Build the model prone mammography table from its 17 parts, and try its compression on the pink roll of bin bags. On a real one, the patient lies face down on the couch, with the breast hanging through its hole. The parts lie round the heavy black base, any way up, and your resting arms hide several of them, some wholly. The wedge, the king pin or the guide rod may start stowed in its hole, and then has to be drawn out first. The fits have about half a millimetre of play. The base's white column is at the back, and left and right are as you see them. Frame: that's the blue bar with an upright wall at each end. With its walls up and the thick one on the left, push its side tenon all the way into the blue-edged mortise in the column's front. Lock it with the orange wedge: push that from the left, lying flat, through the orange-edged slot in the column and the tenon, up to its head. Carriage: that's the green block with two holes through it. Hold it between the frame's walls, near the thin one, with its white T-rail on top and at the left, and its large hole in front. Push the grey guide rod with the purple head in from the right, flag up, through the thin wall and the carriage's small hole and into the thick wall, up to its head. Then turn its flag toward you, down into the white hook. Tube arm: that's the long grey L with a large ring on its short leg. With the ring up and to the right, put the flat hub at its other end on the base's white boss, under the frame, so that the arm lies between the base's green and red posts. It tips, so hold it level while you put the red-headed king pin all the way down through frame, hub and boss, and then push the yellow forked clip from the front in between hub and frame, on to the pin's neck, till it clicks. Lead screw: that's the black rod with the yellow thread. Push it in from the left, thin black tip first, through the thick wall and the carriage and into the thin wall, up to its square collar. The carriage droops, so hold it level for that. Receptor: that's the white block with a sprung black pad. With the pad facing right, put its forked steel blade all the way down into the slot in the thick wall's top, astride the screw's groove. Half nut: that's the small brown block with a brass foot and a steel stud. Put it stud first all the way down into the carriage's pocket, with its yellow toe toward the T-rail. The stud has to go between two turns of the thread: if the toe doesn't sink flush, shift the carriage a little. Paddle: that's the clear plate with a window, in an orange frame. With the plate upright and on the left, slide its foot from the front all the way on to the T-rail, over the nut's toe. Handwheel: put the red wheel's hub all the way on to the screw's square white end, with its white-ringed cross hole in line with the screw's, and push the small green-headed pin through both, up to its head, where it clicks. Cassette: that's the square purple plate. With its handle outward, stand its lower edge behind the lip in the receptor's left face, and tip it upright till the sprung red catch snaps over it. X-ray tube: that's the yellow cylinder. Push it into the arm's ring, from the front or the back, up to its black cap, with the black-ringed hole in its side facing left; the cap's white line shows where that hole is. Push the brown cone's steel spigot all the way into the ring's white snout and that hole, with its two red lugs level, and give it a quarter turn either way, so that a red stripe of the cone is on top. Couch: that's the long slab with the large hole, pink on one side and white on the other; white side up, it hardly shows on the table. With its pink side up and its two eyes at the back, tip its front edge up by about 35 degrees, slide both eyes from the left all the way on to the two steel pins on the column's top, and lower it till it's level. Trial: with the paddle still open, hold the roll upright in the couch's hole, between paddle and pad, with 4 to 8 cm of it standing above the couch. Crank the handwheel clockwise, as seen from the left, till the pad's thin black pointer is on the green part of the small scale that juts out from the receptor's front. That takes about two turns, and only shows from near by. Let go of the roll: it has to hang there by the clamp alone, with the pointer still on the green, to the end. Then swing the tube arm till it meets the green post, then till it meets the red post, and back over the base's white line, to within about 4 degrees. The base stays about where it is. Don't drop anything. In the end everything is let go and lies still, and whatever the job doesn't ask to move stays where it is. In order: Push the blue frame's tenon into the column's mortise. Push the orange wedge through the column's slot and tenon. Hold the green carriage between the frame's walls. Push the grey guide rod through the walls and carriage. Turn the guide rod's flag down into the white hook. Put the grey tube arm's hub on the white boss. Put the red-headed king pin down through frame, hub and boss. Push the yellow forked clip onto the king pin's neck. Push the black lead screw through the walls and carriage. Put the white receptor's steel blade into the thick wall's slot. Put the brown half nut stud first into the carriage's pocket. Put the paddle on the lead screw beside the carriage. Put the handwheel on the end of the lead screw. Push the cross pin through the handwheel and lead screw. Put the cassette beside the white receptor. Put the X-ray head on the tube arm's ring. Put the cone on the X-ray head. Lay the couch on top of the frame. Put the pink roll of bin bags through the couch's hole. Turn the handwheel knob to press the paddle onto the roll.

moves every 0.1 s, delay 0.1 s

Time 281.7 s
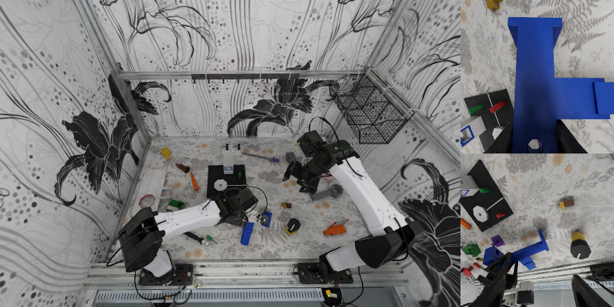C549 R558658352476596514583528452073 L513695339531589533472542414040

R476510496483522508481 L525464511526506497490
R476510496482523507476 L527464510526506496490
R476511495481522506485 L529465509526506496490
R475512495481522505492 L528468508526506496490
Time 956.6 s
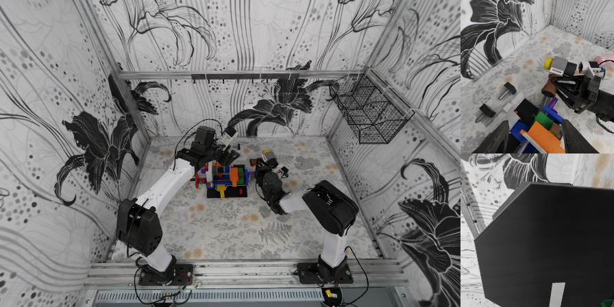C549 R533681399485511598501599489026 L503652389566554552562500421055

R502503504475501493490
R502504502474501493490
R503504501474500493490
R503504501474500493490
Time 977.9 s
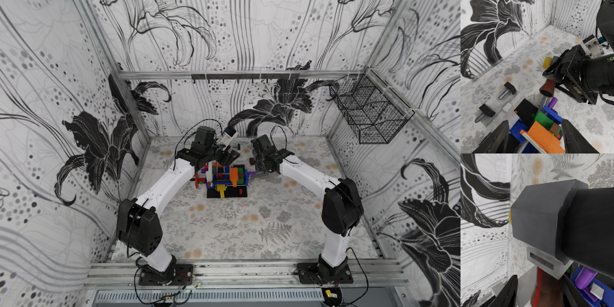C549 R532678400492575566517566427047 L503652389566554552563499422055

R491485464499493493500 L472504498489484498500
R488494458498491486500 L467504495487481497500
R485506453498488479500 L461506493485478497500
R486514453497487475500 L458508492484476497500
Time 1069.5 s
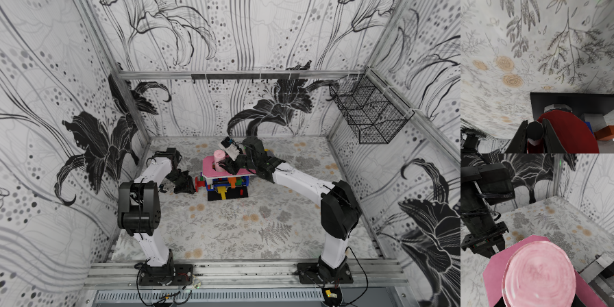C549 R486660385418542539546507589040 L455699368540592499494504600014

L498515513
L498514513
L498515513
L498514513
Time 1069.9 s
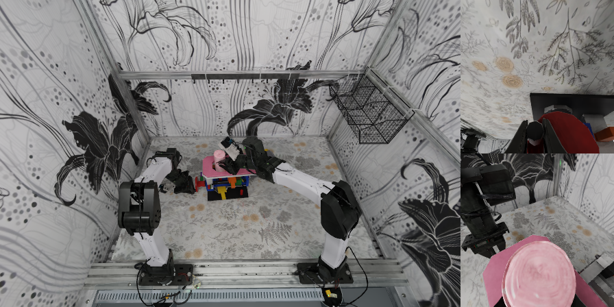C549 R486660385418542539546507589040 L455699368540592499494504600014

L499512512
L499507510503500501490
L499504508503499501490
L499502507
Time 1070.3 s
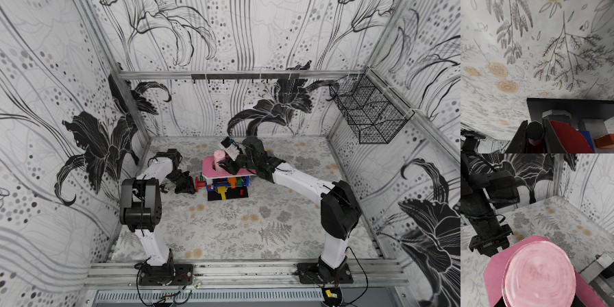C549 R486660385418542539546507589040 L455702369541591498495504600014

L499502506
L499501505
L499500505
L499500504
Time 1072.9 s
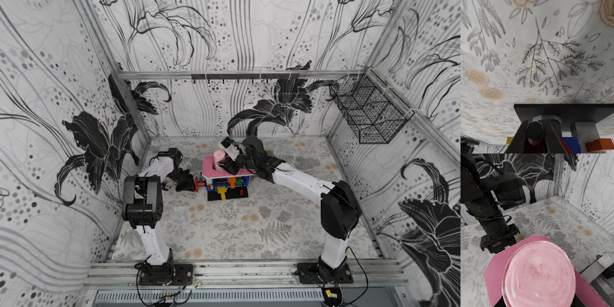C549 R486660385418542539546507589040 L455705375539592503494500600014

L499497515504500499490
L499496514503500498490
L499496515503500498490
L499495516503500498490
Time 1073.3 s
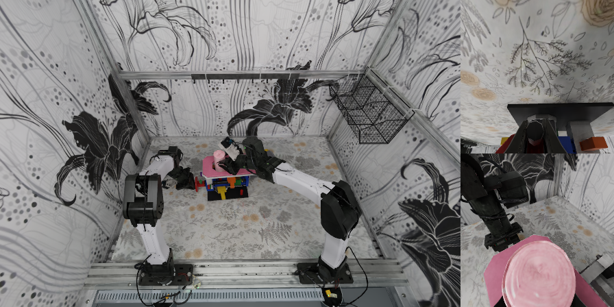C549 R486660385418542539546507589040 L454705378539592504494498600014

L500496514503500498490
L500496513503500498490
L500496512503500498490
L500497511503500498490
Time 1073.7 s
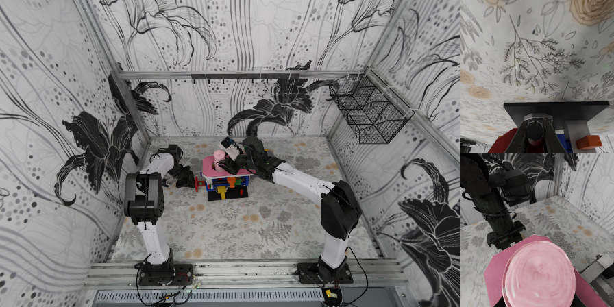C549 R486660385418542539546507589040 L454704379540592504494499600014

L500497510503500498490
L500497509504500498490
L500497509504500498490
L500498509504500498490
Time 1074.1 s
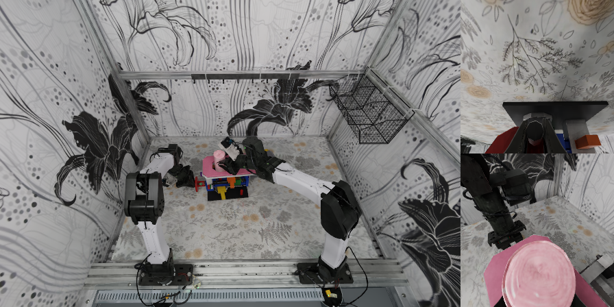C549 R486660385418542539546507589040 L454704380540592504494499600014

L500498508503500499490
L500498507
L500499506
L500500505
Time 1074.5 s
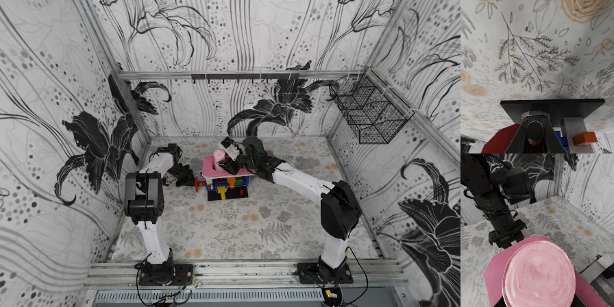C549 R486660385418542539546507589040 L454704380541591505494498600014

L500500504
L500500504
L500500504
L500500504
L499500504
L500500504
L500500503
L499501503
L499501503
L500501503
L500501503
L500500503
R500500501 L500496513504500500490
R501500501 L500492523507500499490
L501491523507500499490
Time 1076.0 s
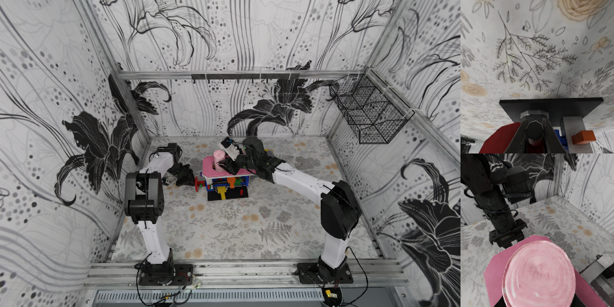C549 R486660385418542539546507589040 L454703381541591504494498600014

L501491523508500499490
L501490522509499499490
L501489522509499498490
L502488522508499498490
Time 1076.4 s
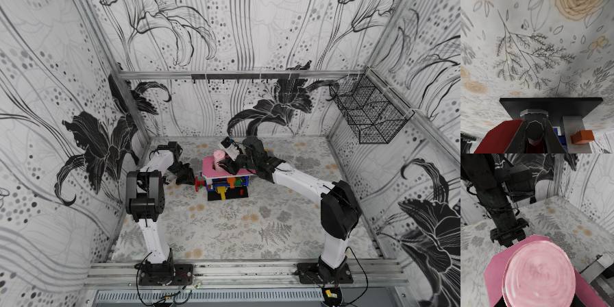C549 R486660385418542539546507589040 L454702382541591502494500600014

L502487522508500498490
L501486521508499498490
L502486520508499498490
L502485519508499498490
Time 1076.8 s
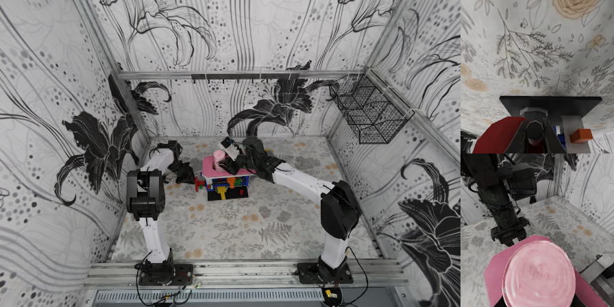C549 R486660385418542539546507589040 L454701382541591501494501600014

L502484518508499498490
L502484517507499498490
L503484515506499498490
L504483513506500497490
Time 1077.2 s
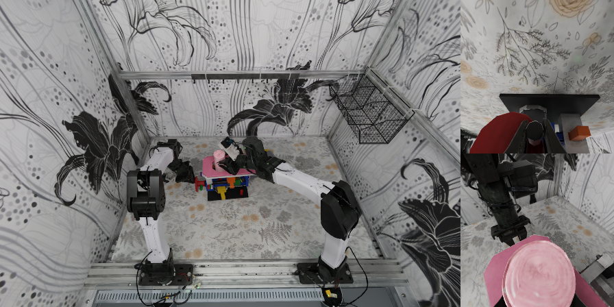C549 R486660385418542539546507589040 L454700383541591500494502600014

L505483511506500497490
L505483510505500497490
L506482508504500497490
L506482506503500497490
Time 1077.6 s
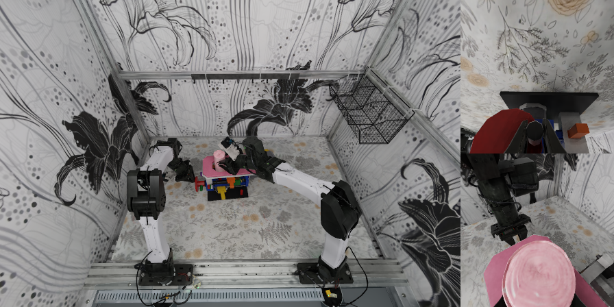C549 R486660385418542539546507589040 L454699383541591500495503600014

L506482504503500497490
L506482502503500497490
L507482500502500497490
L507481498501500497490
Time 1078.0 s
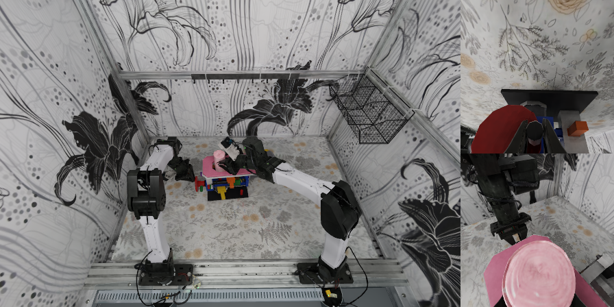C549 R486660385418542539546507589040 L454698383541591499495503600014

L507480495500500497490
L507481493499500497490
L507482491499500497490
L507482488498500497490
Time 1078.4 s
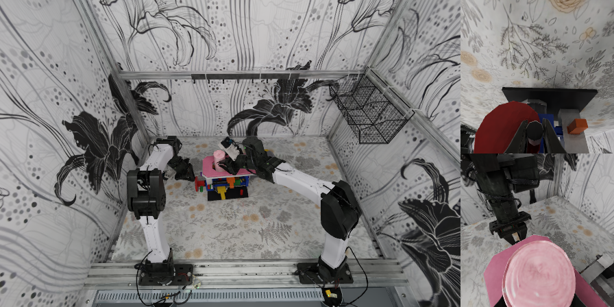C549 R486660385418542539546507589040 L454696383541591499495504600014

L507481486497500497490
L508480483496500497490
L508480481495500497490
L507480478495500497490
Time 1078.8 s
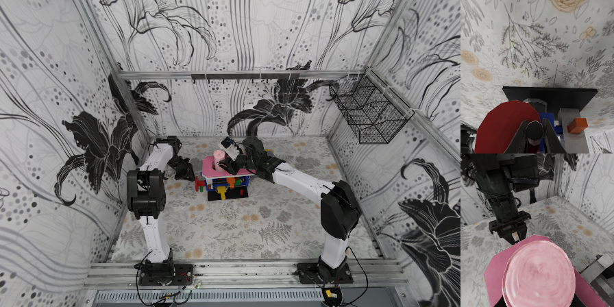C549 R486660385418542539546507589040 L454696383541591498495504600014

L508480476494500497490
L508480473493500497490
L508480471493500497490
R499500500 L508479469492500497490
L508479466491500497490
L508480464491501498490
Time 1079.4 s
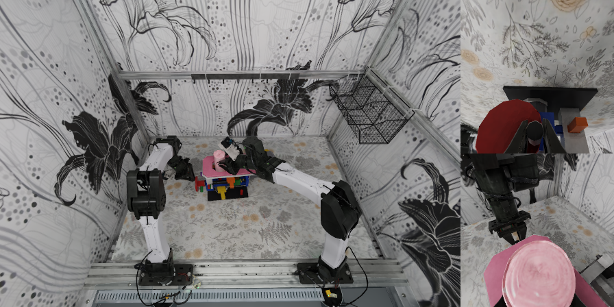C549 R486660385418542539546507589040 L454695383541591498495504600014

L508481461490501498490
L507482459489501498490
L507484457488500498490
L507486456487501498490
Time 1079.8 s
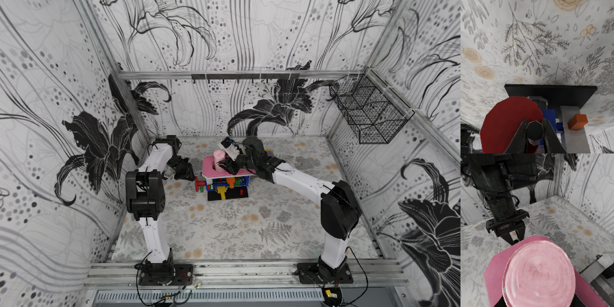C549 R486660385418542539546507589040 L454694382540591499494503600014

L507488454486501498490
L506489453486501499490
L506490450485501499490
L506490448484501499490
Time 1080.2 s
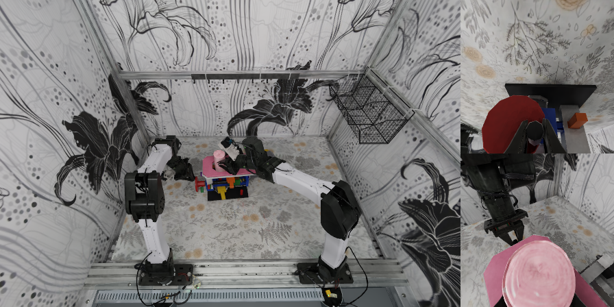C549 R486660385418542539546507589040 L454694382540591501493502600014

L505492447483502499490
L505493446482502499490
L505495444481502499490
L505496442481502500490
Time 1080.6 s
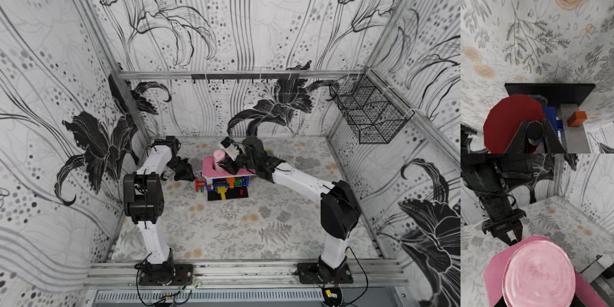C549 R486660385418542539546507589040 L454693381540591503493500600014

R500500501 L504497441480502500490
L504498439479502500490
L504499438478502500490
L504500437478502500490
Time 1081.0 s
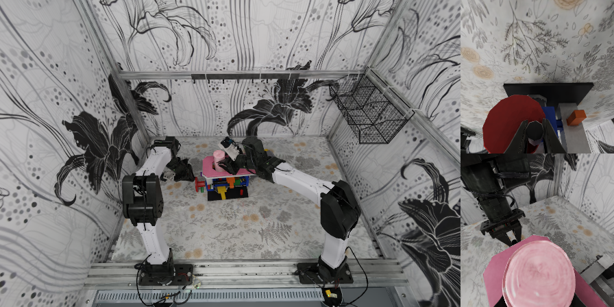C549 R486660385418542539546507589040 L454693381541591505492498600014

L504502435477502500490
L504503434476502501490
L503505433475502501490
L503505435476502501490
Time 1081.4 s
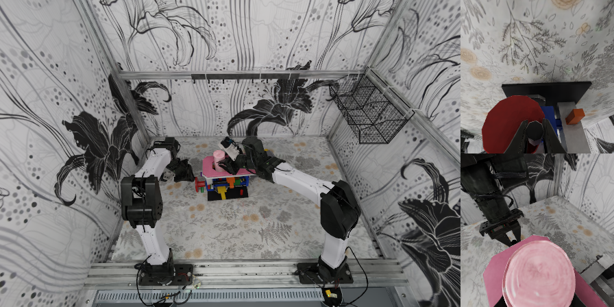C549 R486660385418542539546507589040 L454693381541591508492495600014

R499500500 L502505437477502501490
L502505438478502501490
L502506440478502501490
L502506441479502501490
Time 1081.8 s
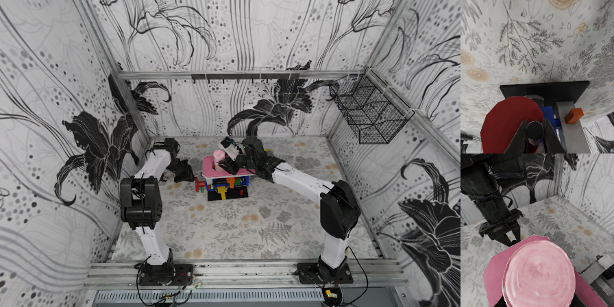C549 R486660385418542539546507589040 L454694381540591511492492599014

L502506443479502501490
L502506442479502501490
L502506442478502501490
L502506442478502501490
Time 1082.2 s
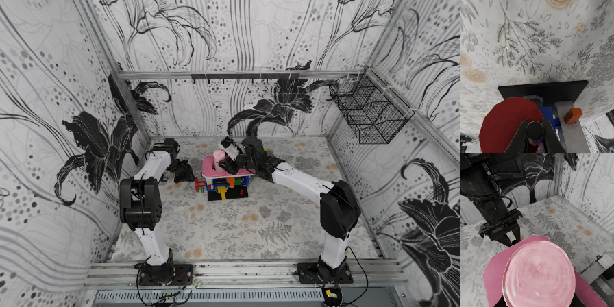C549 R486660385418542539546507589040 L454694382540591512492490599014

L502505441477502501490
L502505441477502501490
L502505441477502501490
L502505442477502501490
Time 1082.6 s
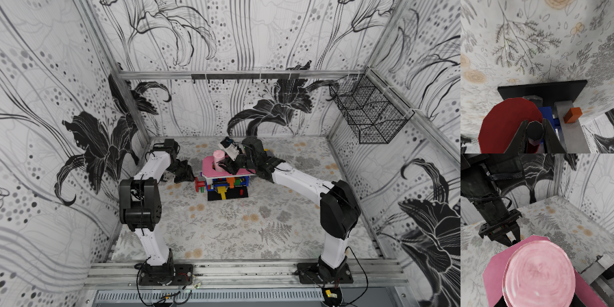C549 R486660385418542539546507589040 L454694382540590513492489599014

L502506443475502501490
L502506443475502501490
L502506443475502501490
L502506443475502501490
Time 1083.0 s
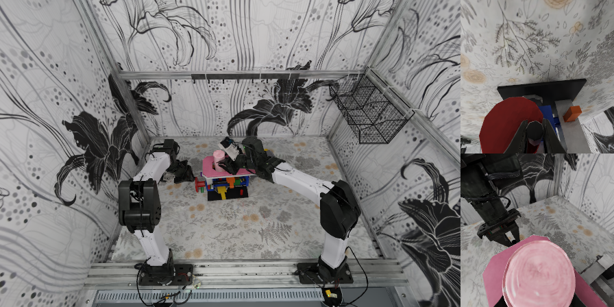C549 R486660385418542539546507589040 L454694381540590515492487599014

L502507443475502500490
L502507444475502500490
L502507444474502500490
L502507444474502500490
